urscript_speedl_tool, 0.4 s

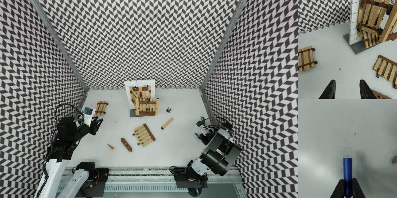R 355 848 341, -28 88 38, 84 3 55, 11. L -299 619 357, 36 45 82, 91 0 -40, 32. Camera 887, -1 77 63, 100 1 0

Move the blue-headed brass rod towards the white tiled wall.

speedl(in_tool([0.110, -0.043, -0.102, 0.04, 0.21, 0.27]), a=5) # right
rq_move(255) # right
speedl(in_tool([0.000, 0.000, 0.000, 0.00, 0.00, 0.00]), a=5) # left
rq_move(169) # left
